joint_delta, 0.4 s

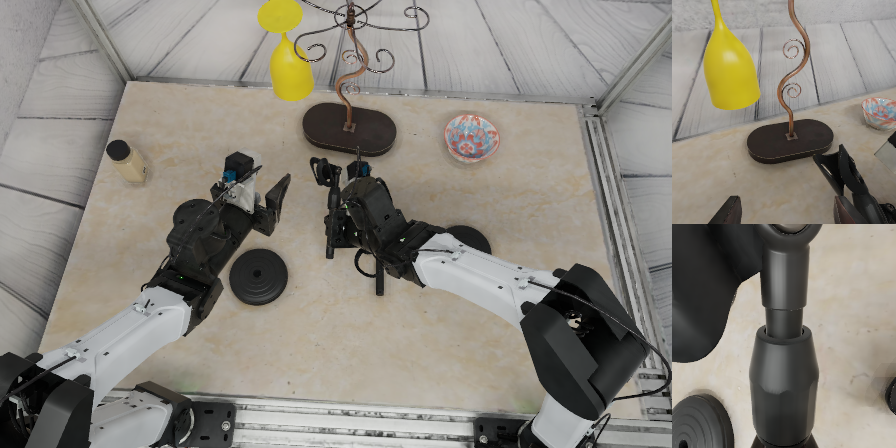R joints 45 111 70 -4 -2 38, 363 56 88, 49 52 -70, 26 -86 -45, 16. L joints -19 77 29 39 5 0, 382 162 213, 91 -40 -14, -40 -92 1, 52. Camera 15 41 829, 42 1 -91, 5 -100 1

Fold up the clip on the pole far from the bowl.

R456500405940462350484 L431518572563542491499
